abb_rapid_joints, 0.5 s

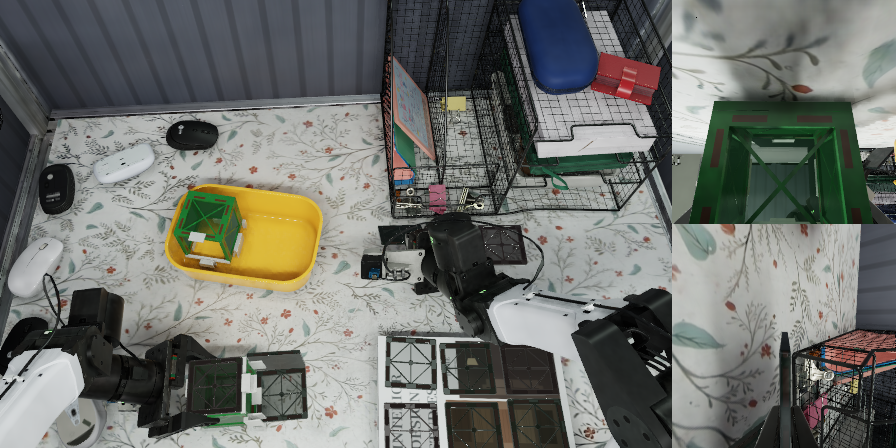R joints 25 103 45 20 4 -73, 414 -121 48, 74 27 -62, 65 -2 76, 6. L joints 2 78 37 -51 44 -87, 186 188 61, 0 -72 -69, 100 1 -1, 77. Camera -5 11 864, 49 -1 -87, -5 -100 -1
T_ROB_R: MoveAbsJ [24.9,102.6,45.2,20.1,4.2,-73.3], vmax, fine, tool0;
T_ROB_R: g_MoveTo 5.9;
T_ROB_L: MoveAbsJ [2.2,78.4,36.7,-50.9,44.5,-86.9], vmax, fine, tool0;
T_ROB_L: g_MoveTo 77.0;

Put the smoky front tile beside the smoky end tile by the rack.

T_ROB_R: MoveAbsJ [24.8,102.6,45.7,20.1,4.2,-73.3], vmax, fine, tool0;
T_ROB_R: g_MoveTo 0.0;
T_ROB_L: MoveAbsJ [2.3,78.3,36.5,-51.4,41.4,-86.2], vmax, fine, tool0;
T_ROB_L: g_MoveTo 35.4;
